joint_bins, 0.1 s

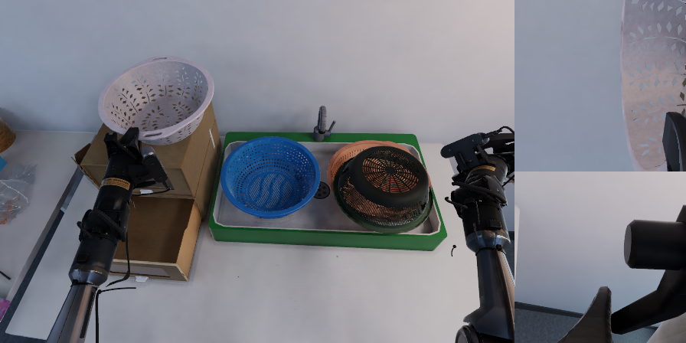R joints -12 93 -86 -51 30 5, 481 -453 332, 75 -56 -34, -10 -61 79, 68. L joints 3 74 -68 12 -6 78, 439 340 420, 99 9 4, 4 1 -100, 4. Camera -6 -2 889, 60 11 -79, 9 -99 -6

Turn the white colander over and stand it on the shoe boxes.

128 128 128 128 128 128 172 131 128 128 127 128 129 0
